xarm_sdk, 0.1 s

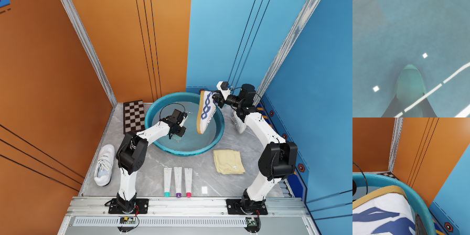R 491 -130 349, 55 83 -7, 81 -51 29, 13. L 426 34 81, 44 -30 -84, -55 -83 1, 26. Camera -124 57 882, 64 1 -77, 1 -100 0
right.set_servo_cartesian([490.7, -129.5, 348.7, 104.2, -72.8, 132.9])
right.set_gripper_position(120)
left.set_servo_cartesian([426.4, 33.7, 81.0, 179.5, -32.3, -33.4])
left.set_gripper_position(229)

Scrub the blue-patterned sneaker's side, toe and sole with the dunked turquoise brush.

right.set_servo_cartesian([492.2, -129.1, 342.4, 104.6, -72.9, 133.1])
right.set_gripper_position(0)
left.set_servo_cartesian([424.6, 29.3, 70.4, 179.4, -31.7, -33.9])
left.set_gripper_position(596)
